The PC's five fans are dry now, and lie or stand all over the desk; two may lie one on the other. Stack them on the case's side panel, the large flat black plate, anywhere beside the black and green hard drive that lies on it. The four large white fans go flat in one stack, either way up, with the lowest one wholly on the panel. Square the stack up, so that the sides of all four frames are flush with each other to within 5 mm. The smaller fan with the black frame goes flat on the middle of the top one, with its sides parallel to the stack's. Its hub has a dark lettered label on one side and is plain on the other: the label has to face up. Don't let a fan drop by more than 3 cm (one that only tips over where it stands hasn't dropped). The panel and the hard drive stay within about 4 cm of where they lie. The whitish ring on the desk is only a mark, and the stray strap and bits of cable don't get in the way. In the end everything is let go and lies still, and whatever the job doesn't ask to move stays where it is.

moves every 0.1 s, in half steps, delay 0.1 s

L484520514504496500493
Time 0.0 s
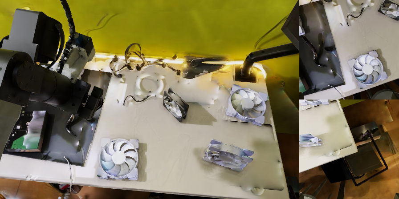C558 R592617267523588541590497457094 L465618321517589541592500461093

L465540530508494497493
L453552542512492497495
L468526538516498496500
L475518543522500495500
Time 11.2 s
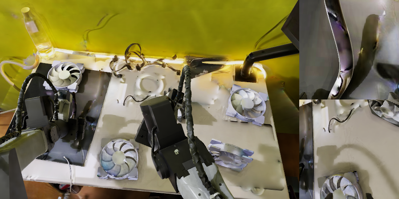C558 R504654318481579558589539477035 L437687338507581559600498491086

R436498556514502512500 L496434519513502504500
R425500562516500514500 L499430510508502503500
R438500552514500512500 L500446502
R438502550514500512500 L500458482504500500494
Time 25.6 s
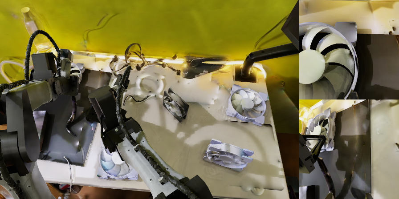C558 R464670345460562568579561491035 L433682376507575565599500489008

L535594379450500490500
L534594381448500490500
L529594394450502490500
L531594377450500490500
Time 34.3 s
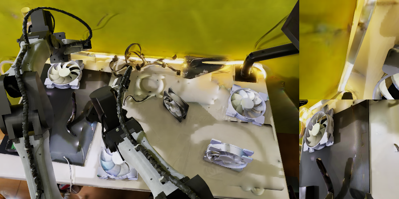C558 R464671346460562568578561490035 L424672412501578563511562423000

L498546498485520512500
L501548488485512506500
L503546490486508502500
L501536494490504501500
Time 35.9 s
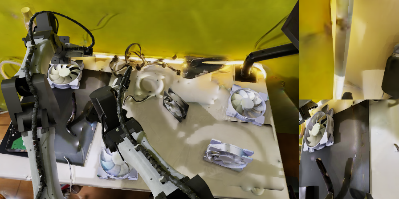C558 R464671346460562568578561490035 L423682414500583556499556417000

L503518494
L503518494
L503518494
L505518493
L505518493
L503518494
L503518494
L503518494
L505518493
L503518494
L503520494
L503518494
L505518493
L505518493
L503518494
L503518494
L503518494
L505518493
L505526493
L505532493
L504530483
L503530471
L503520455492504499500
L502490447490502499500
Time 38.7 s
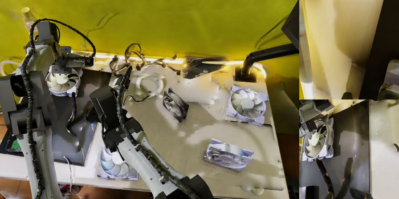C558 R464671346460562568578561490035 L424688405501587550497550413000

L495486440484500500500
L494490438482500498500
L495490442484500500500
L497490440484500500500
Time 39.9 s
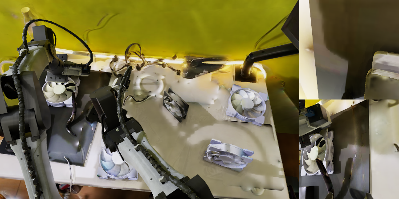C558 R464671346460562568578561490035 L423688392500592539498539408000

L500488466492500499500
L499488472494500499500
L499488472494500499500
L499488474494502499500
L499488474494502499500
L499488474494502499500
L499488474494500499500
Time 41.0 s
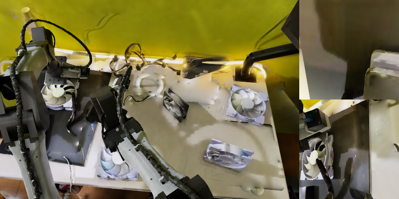C558 R464671346460562568578561490035 L423688389500593536498536407000

L501488488
L501488488
L501488488
L501488488
L501488488
L501488488
L501488488
L501488488
L501488488
L501488490
L501488496
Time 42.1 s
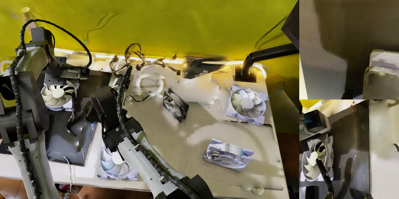C558 R464671346460562568578561490035 L423688387500594534498534406000

L500492500
L500494504
L500496504
L500496504
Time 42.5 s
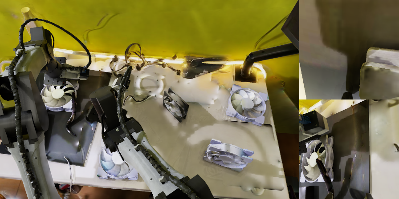C558 R464671346460562568578561490035 L423687386500594533498533406000

L501474510
L502454516
L492424515
L483406510508500499500
L469428478512500499500
L458448451518500498500
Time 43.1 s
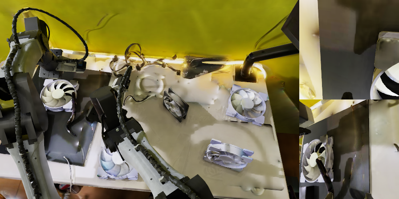C558 R464671346460562568578561490035 L421677387500594534498534406000

L464468452520502496500
L481478490520470481540
L497486527518438468540
L510496533512408454540
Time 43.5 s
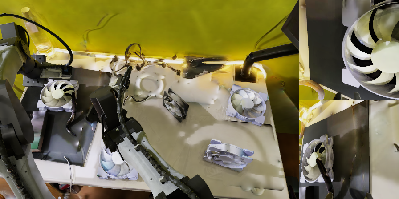C558 R464671346460562568578561490035 L413672377499593538508538408026

L513500527509392444540
L513500523507384441540
L513500523507380439527
L513502523507378439511
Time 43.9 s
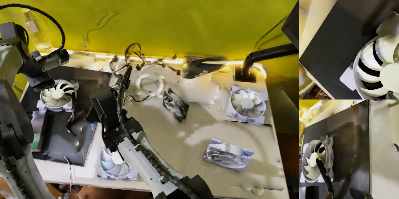C558 R464671346460562568578561490035 L412672376499592539559532426085

L513502521507376439500
L513502521507376439500
L511502521506376437500
L511500523507376439500
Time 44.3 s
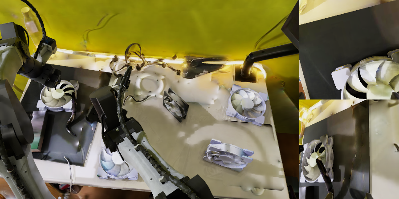C558 R464671346460562568578561490035 L412673375499592539596512474092

L511498523507376439500
L501504524507394461500
L491512527506414485500
L483518528504430503500
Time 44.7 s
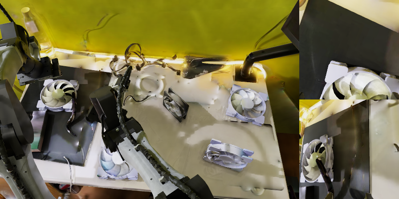C558 R464671346460562568578561490035 L413674373499592538595489530092

L477524527502438514500
L469530526500440520500
L463538525499440522500
L467550526498454518500
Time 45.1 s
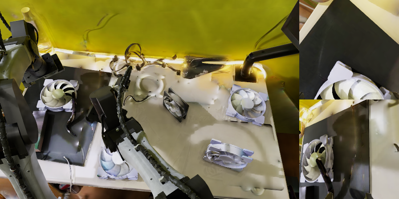C558 R464671346460562568578561490035 L412674374484592535583494555092

L475554525502468514500
L481552523503480510500
L487542522505486507500
L492546519503492506500
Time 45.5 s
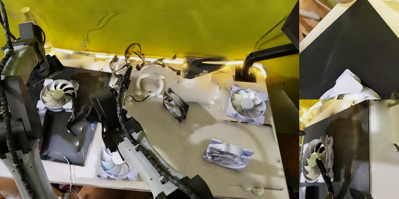C558 R464671346460562568578561490035 L409678374474592531574499567092

L494552517501494506500
L496554517499496504500
L498556516
L498554516
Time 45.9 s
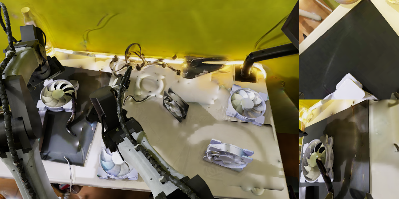C558 R464671346460562568578561490035 L408680374473591531573499568092

L500550514
L500544514
L500540514
L500536516
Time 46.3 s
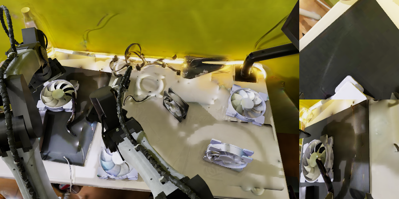C558 R464671346460562568578561490035 L408683374473591530573499568092

L500536514
L500536514
L500536514
L500536514
L500536514
L500536514
L499530512
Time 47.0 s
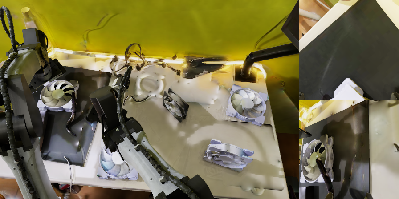C558 R464671346460562568578561490035 L408684375472591530573500568092

L499512508
L497496508
L497492506
L497492504
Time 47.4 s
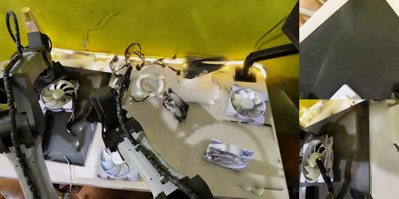C558 R464671346460562568578561490035 L408688376472591529573501569092

L499492504
L499494504
L499494504
L498494502
L499492504
L499494504
L498494502
L498494502
L498494502
L498494502
L498494502
L509492493
L518492484
L534492480
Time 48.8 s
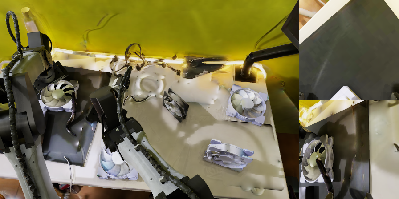C558 R464671346460562568578561490035 L409689376471591529572501569092

L546484482
L558486483502504500500
L562486482
L558486477
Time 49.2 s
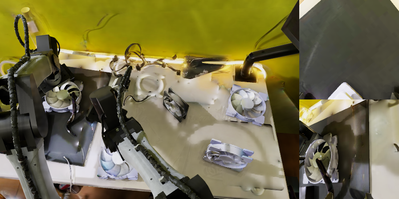C558 R464671346460562568578561490035 L414689374469590530573502569092

L551486472500502496500
L542486461
L537486453500504496500
L532486448
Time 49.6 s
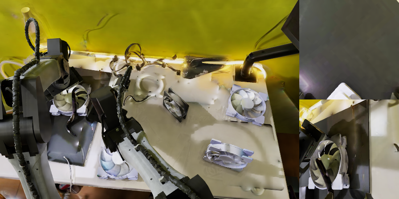C558 R464671346460562568578561490035 L422689370470590531574501568092

L530486446
L530486448500504498500
L530486450500506498500
L522486465
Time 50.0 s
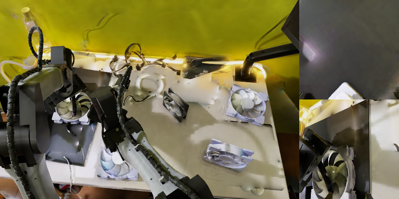C558 R464671346460562568578561490035 L426689362471591531575501566092

L512486480
L498472500
L489456511
L489426511502502498488
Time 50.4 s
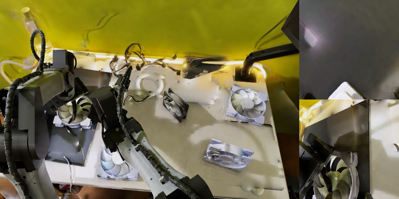C558 R464671346460562568578561490035 L427689360471591531575502566092

L493402509506504499488
L496396497504506500492
L502416466510518501500
L507436445519530504500
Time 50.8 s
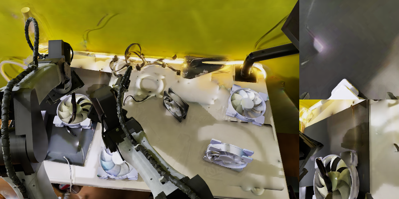C558 R464671346460562568578561490035 L427679361471590532576501565081

L513464424525538505500
L516476430531544508500
L516474450537546509500
L515468460543548509500
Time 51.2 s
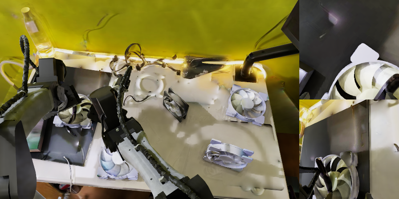C558 R464671346460562568578561490035 L428678346475588541585499553080

L514462466546550511500
L516462464546550511500
R486502504 L520462463546552511500
R473504509 L523464461544552511500
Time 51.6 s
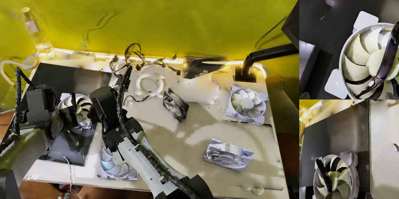C558 R464671346460562568578561490035 L429679334482580558594496535080

R475502509 L520464483535542510500
R473500511500500500500 L523466487533540510500
R470500506 L522468485531540508500
R467496508 L521474473529538508500
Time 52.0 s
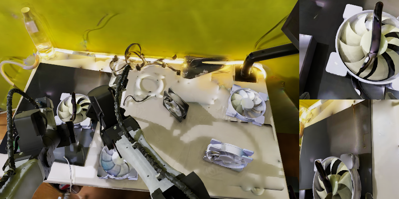C558 R462672348460562567578562490035 L431678328491571570598495518080

R476498505 L518472486525530507500
R482500502500500498500 L521472493523528507500
R486500504 L519476494521526505500
R485498506 L517480488521524505500
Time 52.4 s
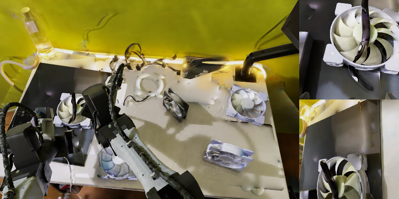C558 R459672349459562567578562491035 L432678324497566575600496508080

R485498506 L515480490519524506500
R484498502 L517480492519522504500
R484498502 L517478492519522504500
R484498502 L517480490519522504500
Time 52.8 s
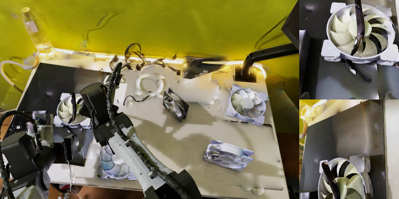C558 R457672350458562567578562492035 L432678321501562578600497502080

R486498504 L515480492517520504500
R490498501 L516482498513516504500
R492498501 L516484502510514503500
R494496501 L514486502508512501500
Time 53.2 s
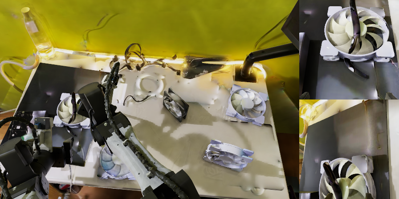C558 R456673350458562567578562492035 L433676320503559581600498497080

R494496501 L512488503508510501500
R494496501 L512488503506510501500
R494496501 L512488501506508501500
R494496501 L510488501506508501500
R494496501 L510488501508508501500
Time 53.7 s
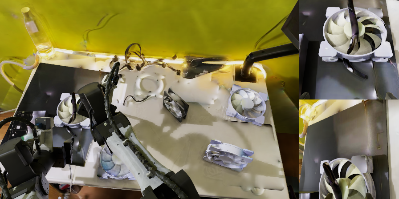C558 R456673350459562567578562491035 L433676320504558581600498496080

R494496501 L510488503506508501500
R494496499 L510488503506508501500
L510488503508508501500
L508488503508508501500
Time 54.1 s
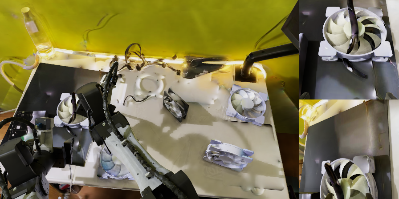C558 R455672350459562567578561491035 L433676320504559581600498496080

L508488503508508501500
L508486503508508501500
L510486503508508501500
L510486503508508501500
L509486505508508501500
L509486505508508501500
L509486505508508501500
L508486503508508501500
L508486503508508501500
L506486503506506501500
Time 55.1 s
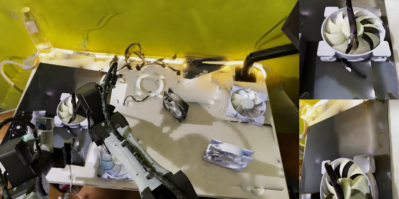C558 R455672350460562567579561491035 L434676320505558581600498495080

L506488503506506501500
L506488503506506501500
L506488503506506501500
R522500479498496500492 L518488498499506494460
R543502458496492500492 L530486494494506487460
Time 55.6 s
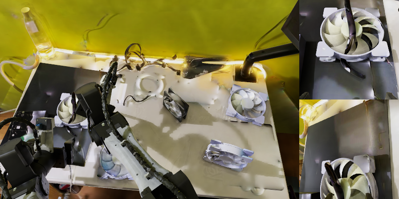C558 R455673350460562567579561491033 L434676320506558581600498495071

R563498438494488501495 L539484491489506479465
R543458458501488506500 L530480496492506481485
R539420473510488513500 L532480494489504479492
R539414469514486514500 L537482489487504475500
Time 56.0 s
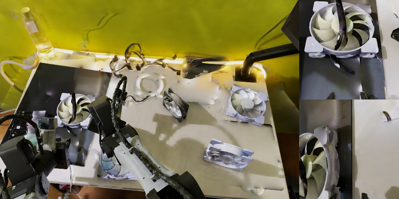C558 R464682339461571559582556487026 L438676318511562577599491493027

R552436445507484511500 L545482486484506472500
R537448459505486509500 L535482492489504477500
R538450461505486509500 L535482490489504475500
R543454454505484509500 L539484489487504473500
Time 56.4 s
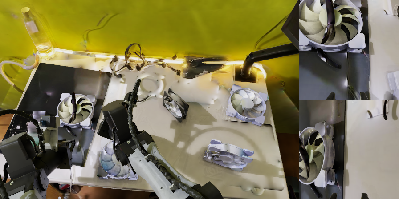C558 R472678333458570557581558489026 L443676316518567572598480494027

R557460439503482508500 L545480488484506470500
R541456457505486507500 L537480491489506477500
R537452459507484509500 L537482489487504475500
R540458451505482509500 L541484487485504474500
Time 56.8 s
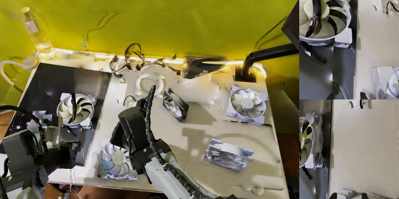C558 R480678325455572554581558490026 L448676314526570566595470494027

R554468433501482508500 L547480486484504470500
R543464452503486508500 L537480491489504475500
R537464455505484507500 L535480490489504475500
R532468452503484506500 L535482492487504475500
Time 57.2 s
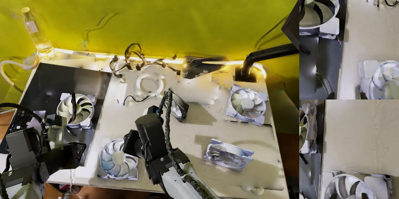C558 R488676318452572550580559492026 L453676312534572560591459497027

R538478445501484506500 L535480492489504477500
R534476451501486506500 L534478494491504479500
R527478456501486506500 L528480495494504481500
R518480464500486504500 L524480497496504484500
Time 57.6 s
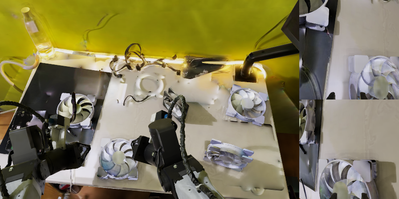C558 R494675312449572548580560495026 L457676310541573555587452499027

R508482471500488504500 L526480497494504483500
R503482477502490504500 L528478495494504483500
R502484480502492504500 L528476495494504481500
R504482481502494504500 L528478495494502481500
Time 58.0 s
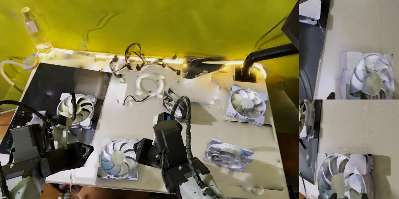C558 R495675310448572546580560497026 L459676309545573551585447501027

R504482481502494504500 L530478494494504481500
R504482481502494504500 L530478494492504481500
R504482483503494506500 L524478497494504485500
R502482484503494506500 L518480500499502488500
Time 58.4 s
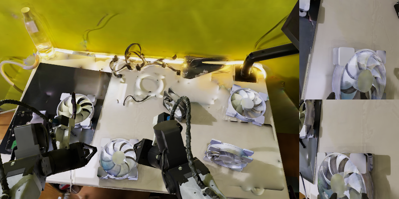C558 R495675310448572545580560497026 L462675308550572547581442504027

R502482484503494506500 L512480501501502490500
R502480484504496503500 L510482501501502492500
R502480486504496503500 L510482501503502494500
R502480486504496503500 L508482501503502494500
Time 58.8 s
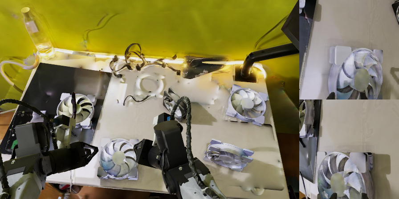C558 R496675310448572545580560497026 L463675308551572547580440504027

R502480486504496503500 L508482501503502494500
R502480486504496503500 L508482501503502494500
R502480486504496503500 L508482501503502494500
R503480488504496503500 L508482501503502494500
R503480488504496503500 L508482501503502494500
R501482490504496503500 L508482501503504494500
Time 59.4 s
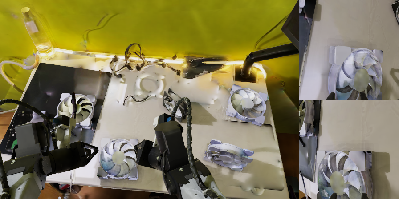C558 R496675309447572545580560497026 L464675307552572546579440505027

R501486492502496504500 L506484501503502496500
R501488492502496504500 L504486501
R501488492502496504500 L504490501
R501488492502496504500 L502492502
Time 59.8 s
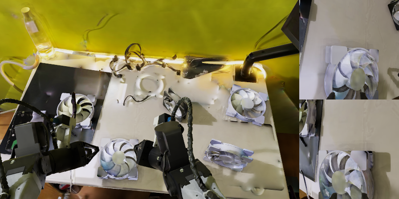C558 R496674309447572545580560497026 L464674307553571546578438504027

R501488492 L502492502
R501488492 L502492502
R501490494 L502492502
R500492496 L502492502
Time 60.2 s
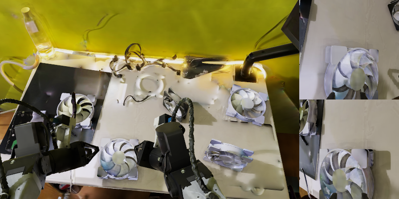C558 R496674308446571545579561498026 L464674307553571546578438504027

R498496498 L502492502
L502492502
L500494502
hold
